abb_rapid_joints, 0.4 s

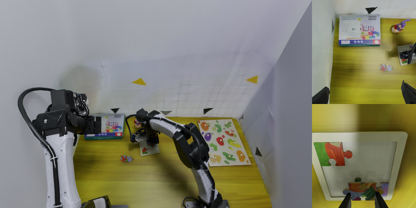R joints 37 125 94 -59 2 -61, 337 12 31, 2 -2 -100, 99 14 2, 28. L joints 13 77 99 -84 6 11, 276 273 324, 48 0 -88, 1 -100 0, 92. Camera -77 23 903, 62 -4 -78, -5 -100 2
T_ROB_R: MoveAbsJ [36.6,125.3,94.5,-59.0,2.3,-61.3], vmax, fine, tool0;
T_ROB_R: g_MoveTo 28.1;
T_ROB_L: MoveAbsJ [12.5,77.0,99.0,-84.0,6.4,10.8], vmax, fine, tool0;
T_ROB_L: g_MoveTo 91.8;

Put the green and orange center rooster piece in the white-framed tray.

T_ROB_R: MoveAbsJ [37.3,125.4,94.7,-58.8,1.2,-61.3], vmax, fine, tool0;
T_ROB_R: g_MoveTo 23.8;
